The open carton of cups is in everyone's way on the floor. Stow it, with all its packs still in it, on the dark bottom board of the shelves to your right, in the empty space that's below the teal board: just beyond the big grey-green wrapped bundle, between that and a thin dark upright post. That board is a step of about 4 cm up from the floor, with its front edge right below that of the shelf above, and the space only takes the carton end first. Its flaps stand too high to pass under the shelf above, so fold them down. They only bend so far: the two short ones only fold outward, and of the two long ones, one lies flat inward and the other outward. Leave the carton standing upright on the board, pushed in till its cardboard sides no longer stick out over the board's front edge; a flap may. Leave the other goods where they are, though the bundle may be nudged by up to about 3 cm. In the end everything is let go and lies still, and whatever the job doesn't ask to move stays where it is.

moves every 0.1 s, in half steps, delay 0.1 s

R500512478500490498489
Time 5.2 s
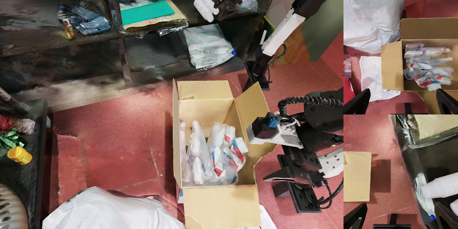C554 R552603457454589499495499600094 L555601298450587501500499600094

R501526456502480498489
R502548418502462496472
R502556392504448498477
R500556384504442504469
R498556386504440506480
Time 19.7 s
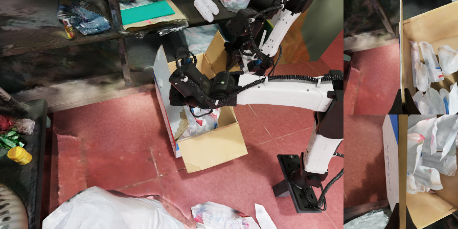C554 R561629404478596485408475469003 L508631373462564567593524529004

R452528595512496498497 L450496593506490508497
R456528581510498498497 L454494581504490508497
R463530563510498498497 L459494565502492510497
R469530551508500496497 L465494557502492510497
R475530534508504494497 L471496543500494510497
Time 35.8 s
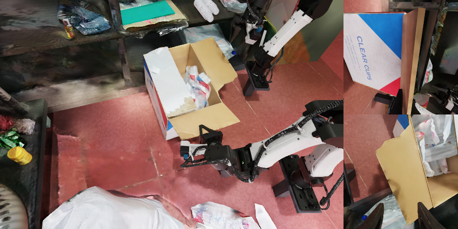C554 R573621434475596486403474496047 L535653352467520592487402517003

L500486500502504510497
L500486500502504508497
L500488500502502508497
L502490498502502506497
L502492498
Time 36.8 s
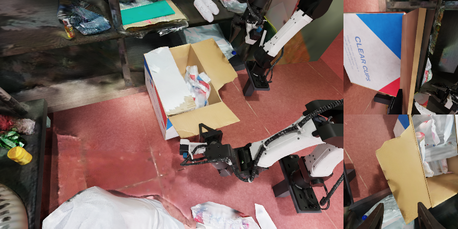C554 R573621434475596486403474496047 L535652352468519593490402516003

L504498498
L504498498
hold
hold
hold
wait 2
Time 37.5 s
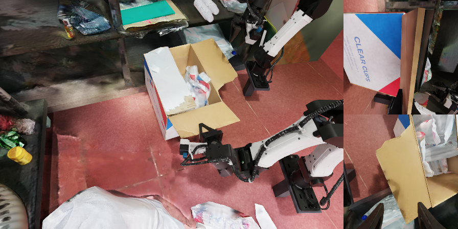C554 R573621434475596486403474496047 L535651352468518593491402516003

L504502500
L504504500
L500494508
L496486518
L491476528
L487468538
L483466544
L479464544
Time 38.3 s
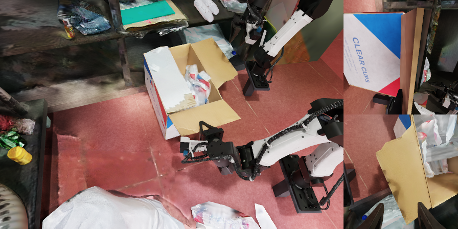C554 R573621434475596486403474496047 L534648353467518593492402516003

L479474538
L481486532
L483496526
L486498524
L486498524
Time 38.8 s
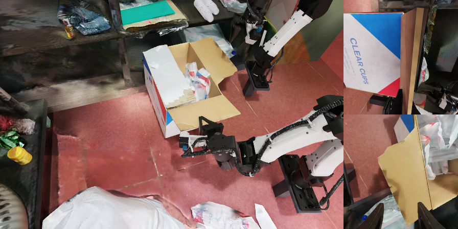C554 R573621434475596486403474496047 L534644355467517593492401515003

L486498524
L488500522
L492508516
L496514508
L498516502
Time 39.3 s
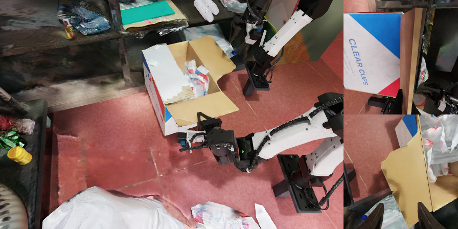C554 R573621434475596486403474496047 L532642358468517593493401515003

L498514498
L498514498
L498512498
L498512498
L498510498
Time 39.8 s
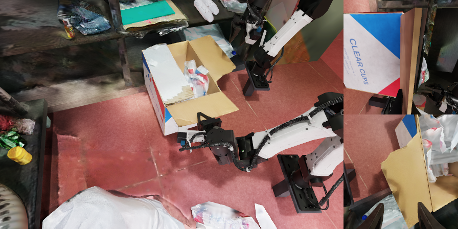C554 R573621434475596486403474496047 L532643358467517593493402516003

L498508498
L498508498
L498508498
L498508498
L498508500
L498506500
L498504498
hold
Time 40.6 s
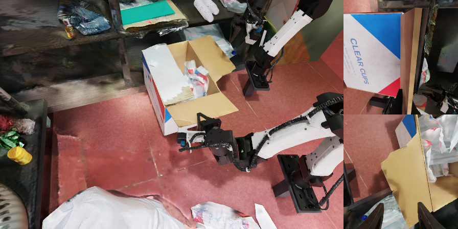C554 R573621434475596486403474496047 L532644358467518593492402516003

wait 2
L496500506
L494500514
L492500520
L489500526
L491498528
L491496528
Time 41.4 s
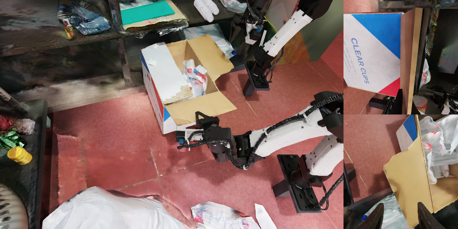C554 R573621434475596486403474496047 L531644361467519593492402517003

L491496528
L491496530
L491496532
L491496534
L491496536
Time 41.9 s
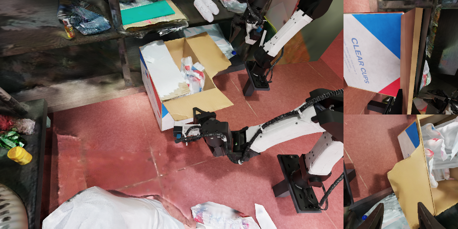C554 R573621434475596486403474496047 L529644365467519592491402517003

L491498538
L491498540
L491500542
L491502544
L491502546
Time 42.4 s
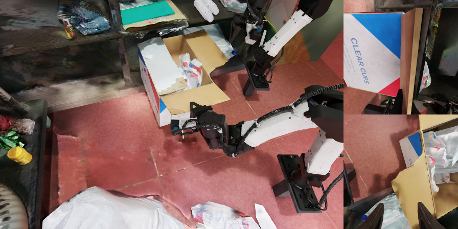C554 R573621434475596486403474496047 L526643371467519592491402517003

L489502546
L489502548
L489502550
L489504550
L491502550
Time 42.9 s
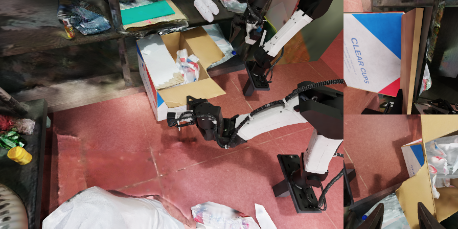C554 R573621434475596486403474496047 L523643379467519593491402517003

L489502550
L489504550
L489504552
L489502552
L489504552
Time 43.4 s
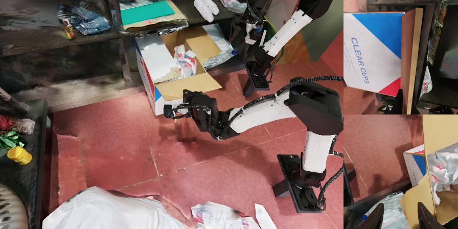C554 R573621434475596486403474496047 L520644387468519593491402517003

L489504552
L489504550
L489504550
L489504550
L487504552
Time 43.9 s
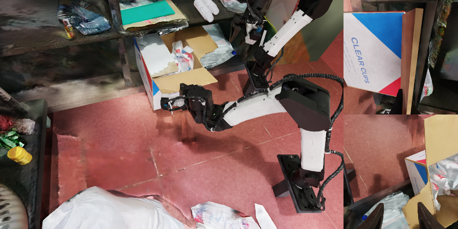C554 R573621434475596486403474496047 L517644396468519593491402517003

L487504552
L487504552
L487504552
L487504550
L487506552
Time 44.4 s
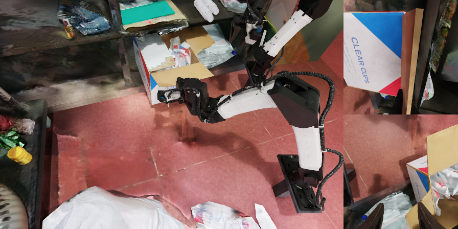C554 R573621434475596486403474496047 L514644404469519593491402517003

L487506552
L487506552
L487506552
L487506550
L487506550
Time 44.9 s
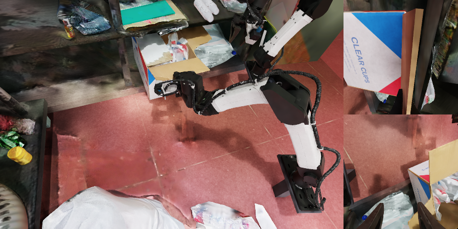C554 R573621434475596486403474496047 L511644413469519593491402517003

L487506550
L487508552
L487508552
L487508552
L487508552
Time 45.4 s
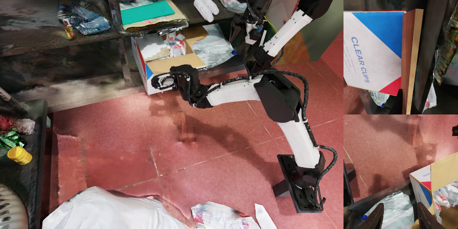C554 R573621434475596486403474496047 L508644421470519593491402517003

L487508552
L487508552498494502498
L487508550498494502498
L487510550498494502498
L487510550498494502498
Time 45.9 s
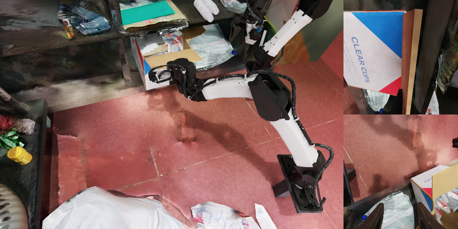C554 R573621434475596486403474496047 L505644430470519594492402517003

L487510552498494502498
L487510552498494502498
L487510550498494502498
L491510538498494502498
L493510532496494502498
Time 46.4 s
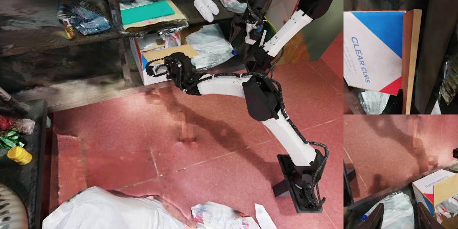C554 R573621434475596486403474496047 L502644438470518594492402517003

L495510528496494502498
L495512526498494502498
L498512524498492502498
L498512524498492502498
L498512514498494502498
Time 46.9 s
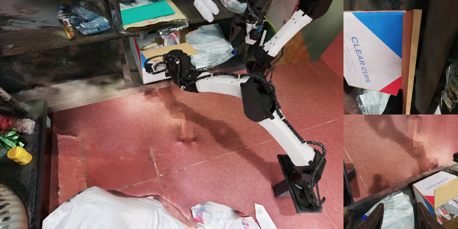C554 R573621434475596486403474496047 L500644441470519594492402517003

L498512506498494502498
L500512496498494502498
L500512498498494502498
L500514498498494502498
L500514498498494502498
L500514498498494502498
L500514498498494502498
L500514498498494502498
L500514498498494502498
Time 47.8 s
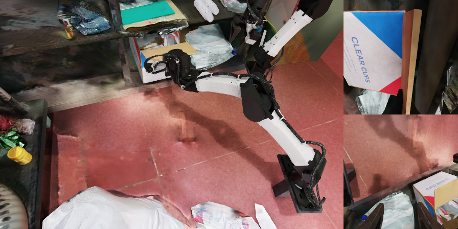C554 R573621434475596486403474496047 L500644441470518594492402517003

L500512498496494500498
L498510498496494500498
L500510498494496498498
L500508498494496498498
L500508498494496498498
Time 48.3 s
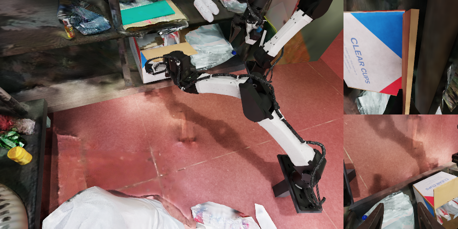C554 R573621434475596486403474496047 L500645441470517594493401515002

L500508498494496498498
L498508498494496498498
L498508498494496498498
L496508496
L496508496
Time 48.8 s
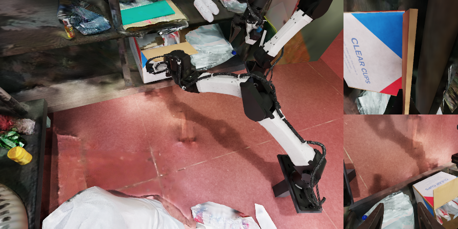C554 R573621434475596486403474496047 L501644442469518593493402516002

L496510496
L494510496
L494510496
L496518492498498498514
L498526490498500498512
L502536480498500498526
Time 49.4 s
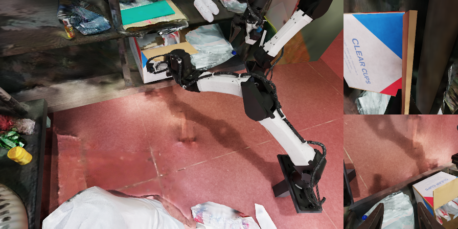C554 R573621434475596486403474496047 L501645442467519593493402517009

L507544470500504498518
L513538446502506500528
L517526426504506502519
L526514402506508504519
L524496382508508506510
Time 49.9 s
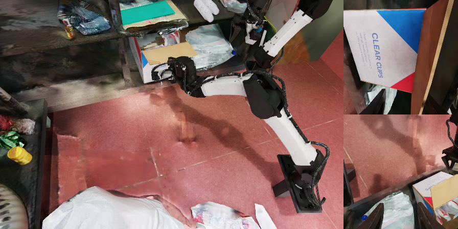C554 R573621434475596486403474496047 L506652436466524591488403521051

L520486386510510508505
L518476400510512512500
L515474440510514512500
L515484472508516512500
L510494490508516510500
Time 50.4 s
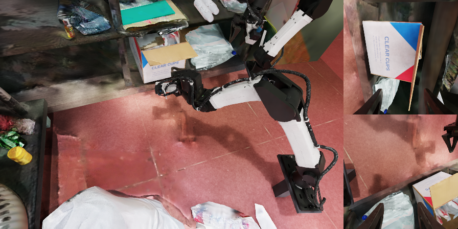C554 R573621434475596486403474496047 L509650418462523590487403519058

L510508492504516506500
L510512490504516504500
L510514490502516504500
L508516490502514502500
L506516492500510500500
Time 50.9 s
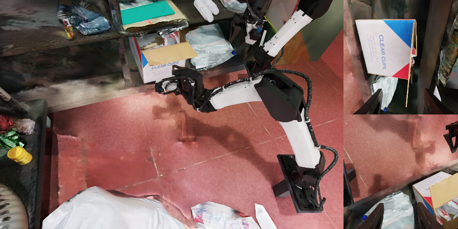C554 R573621434475596486403474496047 L510648418465519592492402517058

L506518496500508498500
L508520500500506496500
L506520502
L502522502
L498522500
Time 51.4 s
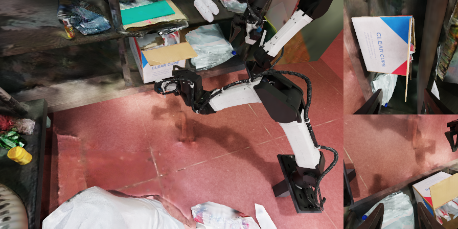C554 R573621434475596486403474496047 L511647417468517593494401516058

L498522500
L498516500
L498508500
hold
hold
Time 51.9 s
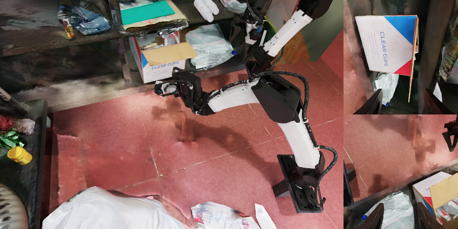C554 R573621434475596486403474496047 L511650417469518593493402517059

hold
hold
hold
hold
hold
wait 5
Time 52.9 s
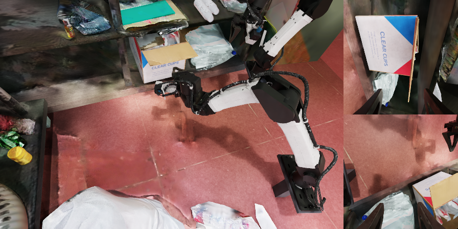C554 R573621434475596486403474496047 L511650417469518593492402517058

hold
hold
hold
hold
hold
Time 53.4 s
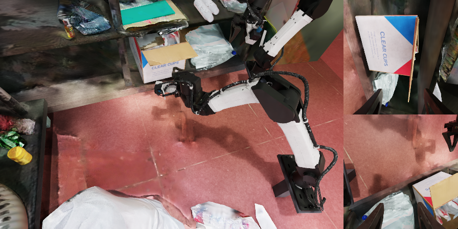C554 R573621434475596486403474496047 L511650417469518593492402517058

done
